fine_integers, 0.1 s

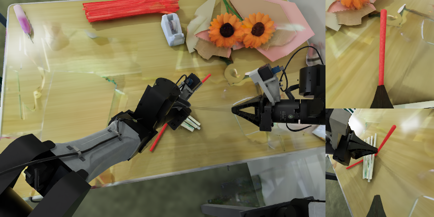R 286 -240 78, 35 76 -55, 55 -64 -54, 0. L 354 -119 29, 44 -68 -58, -85 -53 -3, 2. Camera 119 36 621, 34 -14 -93, -18 -98 9
28637,-24019,7762,-21915,-4884,-7381,0,35375,-11926,2875,21571,-12132,11248,165

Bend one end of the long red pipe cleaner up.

28649,-24019,7764,-21891,-4904,-7401,0,34398,-10638,2908,20342,-11226,12360,0
